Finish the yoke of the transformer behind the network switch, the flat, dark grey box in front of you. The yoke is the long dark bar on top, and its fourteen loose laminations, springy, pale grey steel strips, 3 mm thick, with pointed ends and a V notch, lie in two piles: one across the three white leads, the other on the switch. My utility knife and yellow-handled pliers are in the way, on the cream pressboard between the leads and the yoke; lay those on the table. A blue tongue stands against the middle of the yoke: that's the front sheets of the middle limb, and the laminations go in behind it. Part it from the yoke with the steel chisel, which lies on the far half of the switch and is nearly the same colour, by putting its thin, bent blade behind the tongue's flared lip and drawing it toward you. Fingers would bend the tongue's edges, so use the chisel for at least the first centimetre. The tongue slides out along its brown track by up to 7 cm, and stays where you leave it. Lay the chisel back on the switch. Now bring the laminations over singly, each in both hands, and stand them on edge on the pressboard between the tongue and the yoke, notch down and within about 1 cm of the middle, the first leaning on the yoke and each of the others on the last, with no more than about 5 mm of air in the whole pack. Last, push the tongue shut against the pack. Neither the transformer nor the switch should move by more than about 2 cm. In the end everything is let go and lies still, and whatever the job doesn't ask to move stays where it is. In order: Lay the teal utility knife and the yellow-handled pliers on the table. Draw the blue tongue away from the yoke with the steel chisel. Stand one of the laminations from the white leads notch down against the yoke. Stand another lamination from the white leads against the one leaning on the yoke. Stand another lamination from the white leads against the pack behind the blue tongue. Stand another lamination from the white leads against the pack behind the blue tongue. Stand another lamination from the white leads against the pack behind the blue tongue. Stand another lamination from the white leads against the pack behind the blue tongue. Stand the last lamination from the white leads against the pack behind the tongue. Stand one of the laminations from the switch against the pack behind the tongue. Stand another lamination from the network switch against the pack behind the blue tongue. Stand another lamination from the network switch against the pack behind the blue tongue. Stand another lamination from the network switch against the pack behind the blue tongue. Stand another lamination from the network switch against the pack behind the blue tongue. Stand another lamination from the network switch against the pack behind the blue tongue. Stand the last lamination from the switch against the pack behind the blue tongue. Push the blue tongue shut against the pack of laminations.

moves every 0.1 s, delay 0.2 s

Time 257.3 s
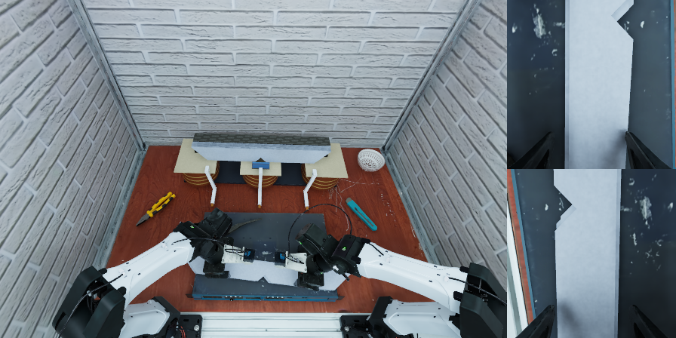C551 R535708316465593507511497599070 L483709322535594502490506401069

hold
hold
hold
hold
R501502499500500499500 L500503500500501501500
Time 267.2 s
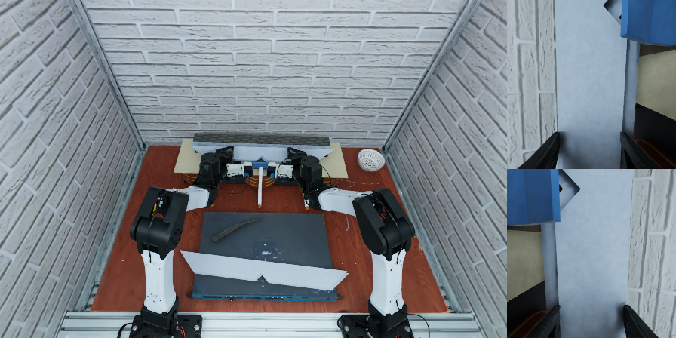C551 R535688422474523594501403524059 L481687423533522592500597476058

R501507502 L496508502503501502490
R501506502 L496507501503501502490
R501506502 L496507501503501502490
R501506502 L497507501
R501505500 L498506500
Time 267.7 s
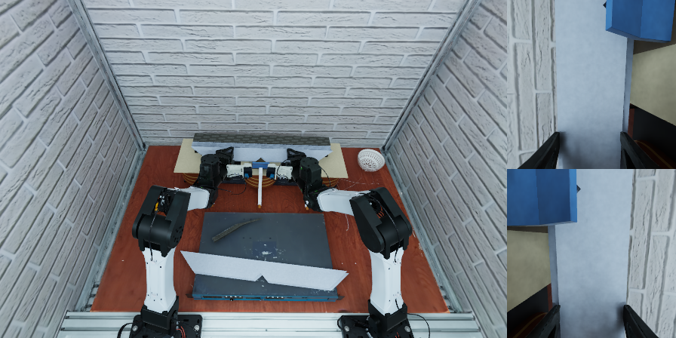C551 R534690422473522594501403523059 L480689424534521592500597477058

R501502500 L499504499
L499502499
L499502500
L499502500
L500503500
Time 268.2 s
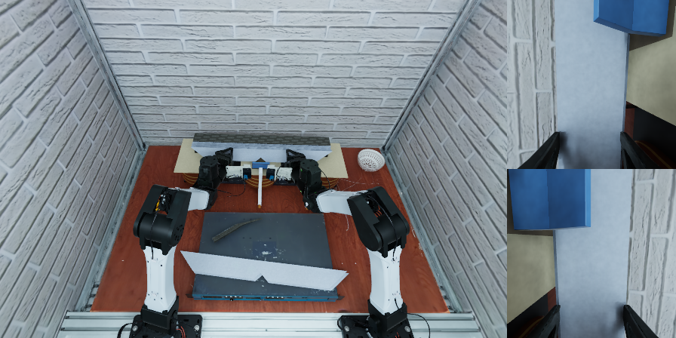C551 R534690422472521594500402522059 L480689424534520592500598479058

L500503500
L500503500
L500502500
L500502500
L500502500
L500502500
R501501500499500500530 L500502500499500501530
R501501500499500500530 L500502500499500501530
R500501500499500501523 L500501500498499498522
L500496500498498493500
L500494500499498492500
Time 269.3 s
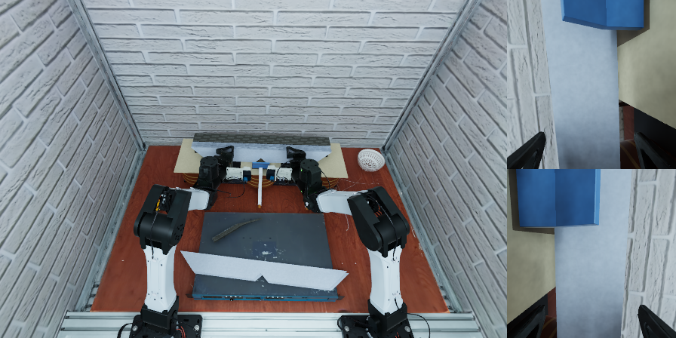C551 R534691422472522593498402522087 L480692423534522591491597480087

L500493501499498492500
R499494486497500502500 L499489487497498492500
R498490472495500502500 L499484473494498494500
R499485465488500502500 L499479466487498495500
R497471466484501503500 L499467468484498496500
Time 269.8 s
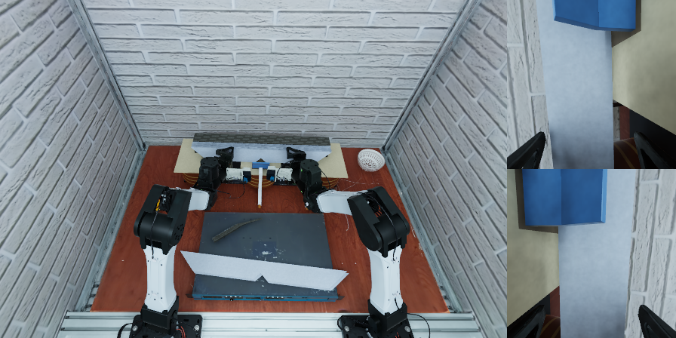C551 R535694418472528592497404529088 L479694419533528590494596472087

R495466468481501504500 L501466470480498497500
R497475466476501503500 L500478467475499498500
R498487460474501502500 L499490460473499499500
R498498451473501501500 L499498452472499499500
R497502455478500501500 L500501456477499499500
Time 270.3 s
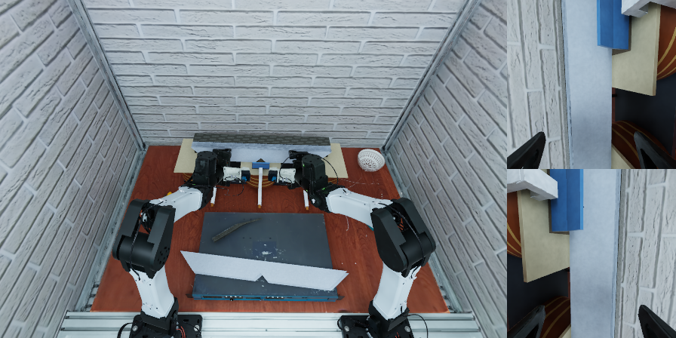C551 R535685407472548583501413550088 L478684408532547582495587451087

R496501453480500501500 L501499455479499498500
R497498453482500502500 L501496454481499498500
R497496450482500502500 L501493450482499498500
R496493447482500503500 L501491448482499498500
R497495445482500503500 L500494446482499498500
